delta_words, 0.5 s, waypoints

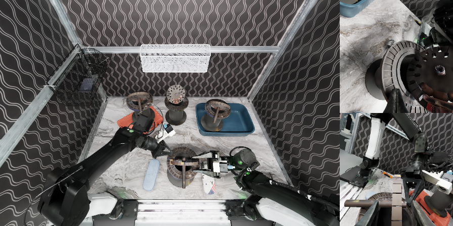R 102 569 194, -100 -7 -3, 0 -43 90, 47. L 1 623 267, 80 59 -10, 30 -54 -79, 2. Camera 800, 0 78 63, 100 0 0

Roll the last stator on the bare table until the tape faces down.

R left 1 away 2 cw 1 open 1 L left 7 down 24 near 6 tipnear 3 ccw 1 tipleft 4 close 1
